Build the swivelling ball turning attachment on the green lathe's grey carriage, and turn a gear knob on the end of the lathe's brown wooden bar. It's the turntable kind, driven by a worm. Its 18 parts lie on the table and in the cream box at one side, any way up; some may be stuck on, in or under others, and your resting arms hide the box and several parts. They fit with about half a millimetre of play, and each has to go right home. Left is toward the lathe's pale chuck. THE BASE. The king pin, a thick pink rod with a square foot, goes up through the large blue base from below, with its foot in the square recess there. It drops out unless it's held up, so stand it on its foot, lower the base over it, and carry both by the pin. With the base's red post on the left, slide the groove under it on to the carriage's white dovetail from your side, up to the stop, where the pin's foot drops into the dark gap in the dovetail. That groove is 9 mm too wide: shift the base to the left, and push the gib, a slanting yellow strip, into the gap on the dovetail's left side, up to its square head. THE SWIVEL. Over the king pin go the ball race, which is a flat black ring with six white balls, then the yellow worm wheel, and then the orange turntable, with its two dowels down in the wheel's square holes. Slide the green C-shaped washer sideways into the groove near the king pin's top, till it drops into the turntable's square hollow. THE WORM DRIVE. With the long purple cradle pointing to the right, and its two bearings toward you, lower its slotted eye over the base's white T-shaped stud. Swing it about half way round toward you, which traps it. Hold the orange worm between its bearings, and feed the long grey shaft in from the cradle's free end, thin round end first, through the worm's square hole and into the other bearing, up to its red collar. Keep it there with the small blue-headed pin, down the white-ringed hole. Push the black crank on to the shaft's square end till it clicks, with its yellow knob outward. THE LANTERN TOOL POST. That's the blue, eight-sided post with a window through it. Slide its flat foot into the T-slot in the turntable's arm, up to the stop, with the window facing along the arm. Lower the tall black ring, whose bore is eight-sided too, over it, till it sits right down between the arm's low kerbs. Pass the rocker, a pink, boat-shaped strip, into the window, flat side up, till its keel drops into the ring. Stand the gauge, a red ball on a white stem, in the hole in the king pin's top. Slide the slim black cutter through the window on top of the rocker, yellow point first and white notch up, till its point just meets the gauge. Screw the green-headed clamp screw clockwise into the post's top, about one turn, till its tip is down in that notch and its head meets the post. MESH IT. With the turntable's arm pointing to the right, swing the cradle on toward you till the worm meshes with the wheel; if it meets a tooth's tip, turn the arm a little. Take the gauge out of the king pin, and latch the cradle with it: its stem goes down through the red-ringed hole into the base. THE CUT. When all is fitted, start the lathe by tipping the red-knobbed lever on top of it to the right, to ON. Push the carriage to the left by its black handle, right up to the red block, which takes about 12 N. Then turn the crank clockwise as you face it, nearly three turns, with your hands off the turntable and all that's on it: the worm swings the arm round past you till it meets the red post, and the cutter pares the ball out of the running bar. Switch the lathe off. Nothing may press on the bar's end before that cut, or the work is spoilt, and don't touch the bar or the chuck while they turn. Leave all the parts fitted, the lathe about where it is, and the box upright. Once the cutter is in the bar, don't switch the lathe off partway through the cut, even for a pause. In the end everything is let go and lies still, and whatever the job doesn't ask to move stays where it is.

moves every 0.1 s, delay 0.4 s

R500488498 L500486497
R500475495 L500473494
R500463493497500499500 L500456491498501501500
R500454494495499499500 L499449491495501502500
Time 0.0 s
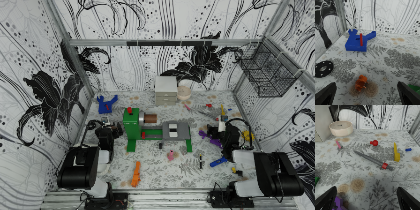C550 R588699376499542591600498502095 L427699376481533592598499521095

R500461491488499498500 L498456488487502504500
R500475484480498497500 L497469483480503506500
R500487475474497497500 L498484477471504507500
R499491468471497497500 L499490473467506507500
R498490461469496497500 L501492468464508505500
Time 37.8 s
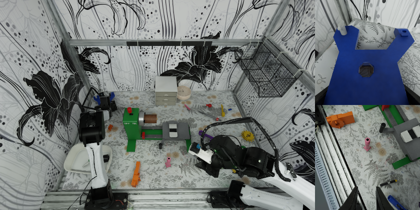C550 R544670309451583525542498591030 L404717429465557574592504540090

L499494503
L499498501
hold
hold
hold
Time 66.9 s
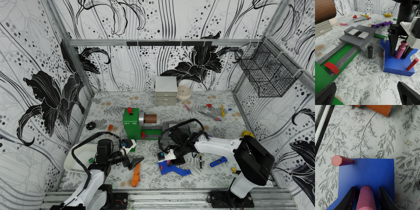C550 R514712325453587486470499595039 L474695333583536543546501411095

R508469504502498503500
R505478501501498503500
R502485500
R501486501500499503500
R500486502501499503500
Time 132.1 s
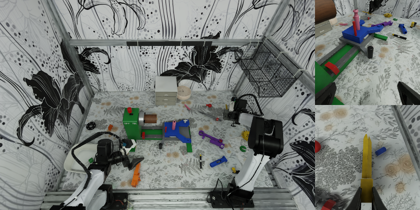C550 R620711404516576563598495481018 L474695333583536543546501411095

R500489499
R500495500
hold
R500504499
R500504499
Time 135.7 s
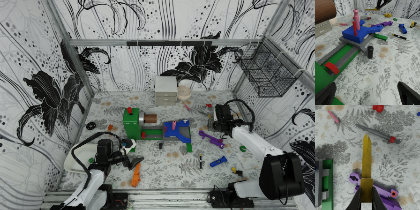C550 R577693369503585553600503491018 L474695333583536543546501411095

R457482445505508496490
R458480447510507497490
R458481450513506497490
R454496466514504498490
R451509482514503498490
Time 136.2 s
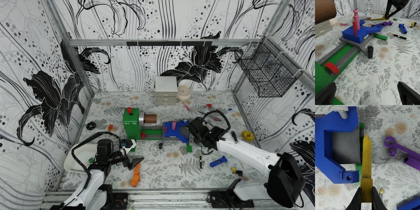C550 R550694346503589545600499495018 L474695333583536543546501411095

R455521501513503500490
R456523513513503502490
R467520518511502504490
R475518517510501505490
R485506513508501505490
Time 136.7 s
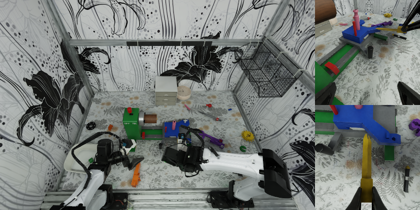C550 R527696327504584554600495502018 L474695333583536543546501411095

R493501510507501502490
R499497507505501500490
R502497506505501498490
R504498505504501497490
R505498504504501497490
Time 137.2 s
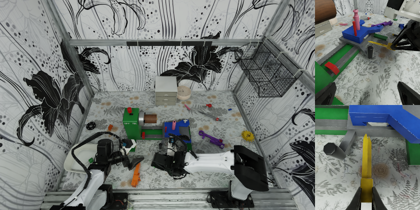C550 R517706330501580559600499500018 L474695333583536543546501411095

R505498503503501497490
R504499502502501497490
R503500501
R502500500
hold
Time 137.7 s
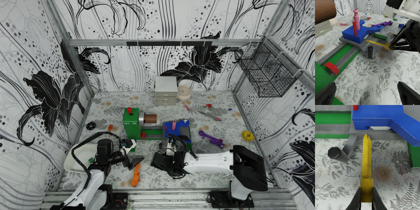C550 R516706332500579562600500500018 L474695333583536543546501411095

R499498499
R498498499
R498498500
R497498500
R497498500
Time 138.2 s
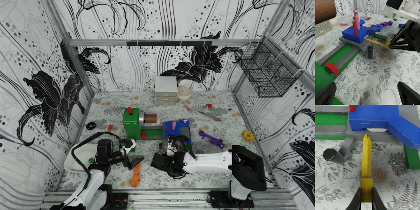C550 R517706332503578563600497499018 L474695333583536543546501411095

R497498500
hold
hold
hold
hold
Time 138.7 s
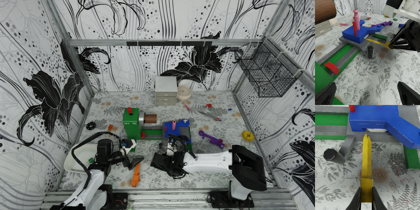C550 R517706332503578563600496499018 L474695333583536543546501411095

R500501502
R500502505500499501490
R500502508
R499503507
R501503506
R502504504
R503504503
R503504503
R503504503
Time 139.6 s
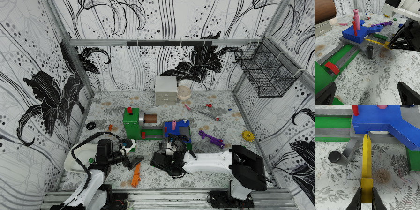C550 R516705333502577564600498500018 L474695333583536543546501411095

R503504502
R503504500
R502503499
R500502499
hold
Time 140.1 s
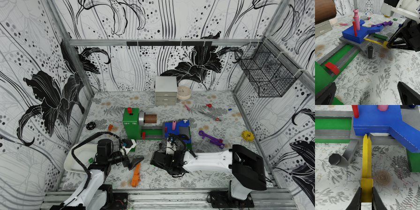C550 R516705334501577564600499500018 L474695333583536543546501411095

hold
hold
hold
R500499500
R500498500
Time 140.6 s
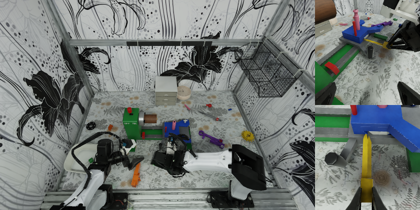C550 R517706334501577563600498500018 L474695333583536543546501411095

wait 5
R500498500
R500497500
R500497500
R499497500
R498497501
R498497501
R498497501
R499498500
hold
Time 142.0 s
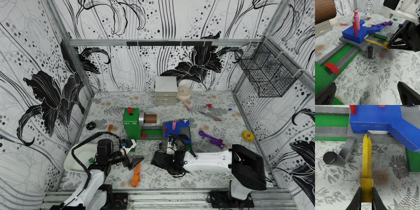C550 R517706334502578563600497500018 L474695333583536543546501411095

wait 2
R500499502
R500499503501500501490
R500500505
R499500505
R499500506
R499500506
R498501507
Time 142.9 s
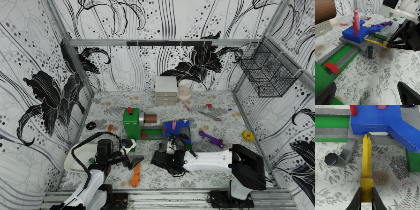C550 R517706334502578563600498500018 L474695333583536543546501411095

R498502508502499501490
R497502510
R497502511503500501490
R497503512504500500490
R497503513504500500490
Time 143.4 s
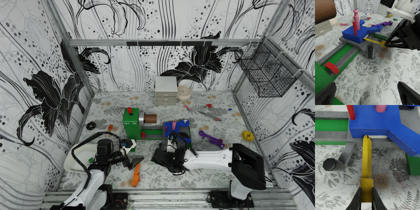C550 R517706336502578563600498500018 L474695333583536543546501411095

R497503515504500500490
R497503516504500500490
R497502515504500500490
R497502515504500500490
R498502515504500500490
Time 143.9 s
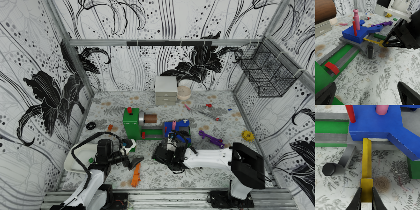C550 R517706338501578563600498500017 L474695333583536543546501411095

R498502515504501500490
R497502515504501500490
R498502516504501499490
R498502516503501499490
R498502516503501500490
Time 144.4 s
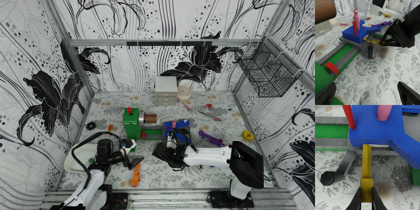C550 R517706341500578563600499501017 L474695333583536543546501411095

R498502516503501500490
R498502516503501500490
R497502518504501501490
R500500500500500500490
R500500500
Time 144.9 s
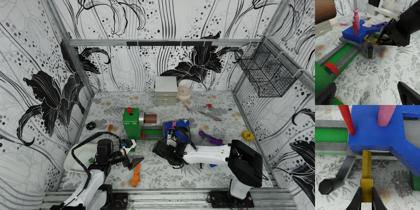C550 R517706344501578563600498501017 L474695333583536543546501411095

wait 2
R500501504
R500501507
R500501510
R500501512
R500501515502501500490
R499501518
R500500500500500500490
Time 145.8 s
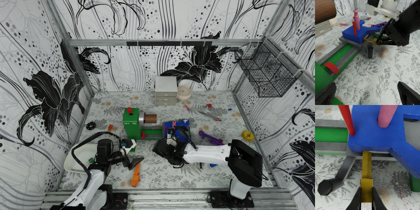C550 R517706344501578563600497502017 L474695333583536543546501411095

hold
hold
hold
R501500501500498500490
R500500503500497500490
